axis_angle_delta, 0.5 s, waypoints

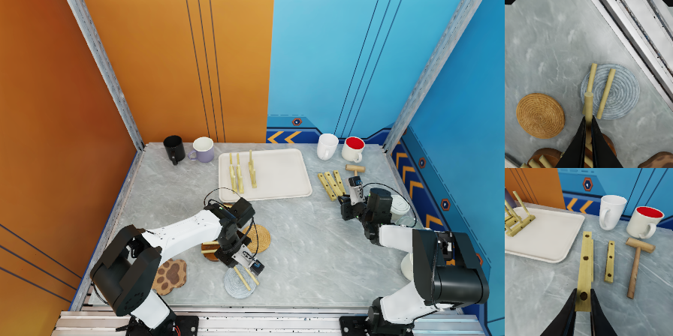R 403 -278 82, 83 26 -50, 30 -95 1, 17. L 180 87 58, -11 -24 -96, -75 65 -8, 8. Camera -129 51 874, 65 0 -76, 0 -100 0

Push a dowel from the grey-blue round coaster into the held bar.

right position: -6.6 5.9 0.5; rotation: 0.15 0.42 -0.90 2.8; gripper: 0.0
left position: 4.9 -3.8 3.4; rotation: -0.79 0.42 0.44 19.0; gripper: 0.0
